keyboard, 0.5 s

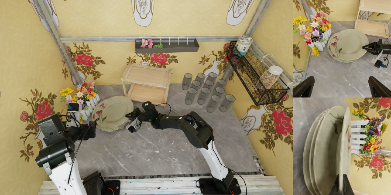R -132 803 510, -90 34 26, -31 -94 17, 4. L -281 567 323, 2 61 79, 100 -1 -2, 90. Camera 887, -1 77 64, 100 1 0

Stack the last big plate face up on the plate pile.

R> d1 w2 x4
